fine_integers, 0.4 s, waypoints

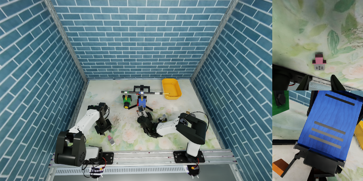R 309 -12 80, 94 9 -34, 20 -93 31, 6. L 151 260 66, -20 -14 -97, 57 -82 0, 37. Camera -127 61 877, 64 -2 -77, -2 -100 1
30949,-1156,8040,24057,5251,17158,573,15051,25954,6611,29056,9016,-3652,3684

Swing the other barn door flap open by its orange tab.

30404,-1450,7889,22747,10949,15770,208,15047,25955,6608,29062,9020,-3682,3716
